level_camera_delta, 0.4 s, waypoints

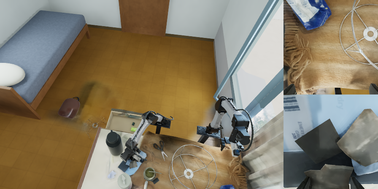R -77 1459 436, 0 100 0, -61 0 -79, 51. L 605 1196 390, -10 88 -46, -97 1 23, 93. Camera 1500, 0 81 59, 100 0 0

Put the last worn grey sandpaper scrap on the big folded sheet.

R501509503503501499499 L500500500
